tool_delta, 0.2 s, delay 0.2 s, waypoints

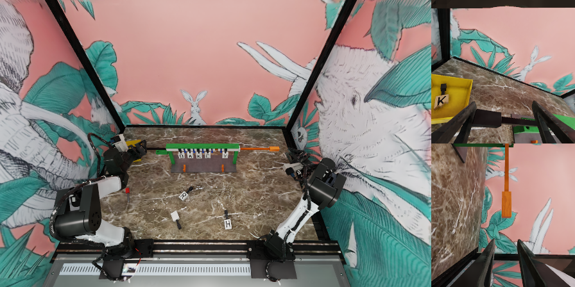R 395 738 544, -63 0 77, 0 -100 1, 37. L -388 704 559, 13 19 97, 88 -48 -2, 91. Camera 897, 1 78 63, 100 -1 0

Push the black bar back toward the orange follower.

R499501501500501500501 L474512498498493499500
